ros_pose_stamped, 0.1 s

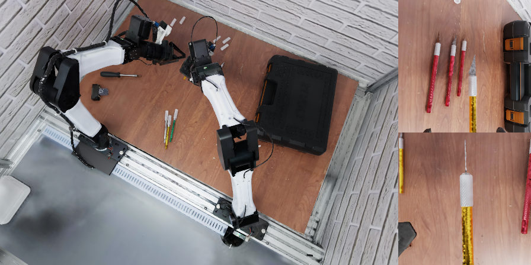R 404 125 113, 31 52 -80, 6 -85 -53, 6. L 426 182 133, 52 -63 -58, 10 -63 77, 46. Camera 11 -130 908, 23 12 -97, 47 -88 0
right_pose: {position: {x: 0.4038, y: 0.1246, z: 0.1133}, orientation: {x: -0.948, y: 0.014, z: -0.158, w: 0.277}}
right_gripper: {position: 0.0065}
left_pose: {position: {x: 0.4261, y: 0.1823, z: 0.1329}, orientation: {x: 0.874, y: 0.160, z: 0.224, w: 0.399}}
left_gripper: {position: 0.0456}

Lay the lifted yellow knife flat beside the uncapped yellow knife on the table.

right_pose: {position: {x: 0.4038, y: 0.1246, z: 0.1132}, orientation: {x: -0.948, y: 0.014, z: -0.158, w: 0.276}}
right_gripper: {position: 0.0000}
left_pose: {position: {x: 0.4406, y: 0.1520, z: 0.1195}, orientation: {x: 0.865, y: 0.161, z: 0.220, w: 0.421}}
left_gripper: {position: 0.0458}
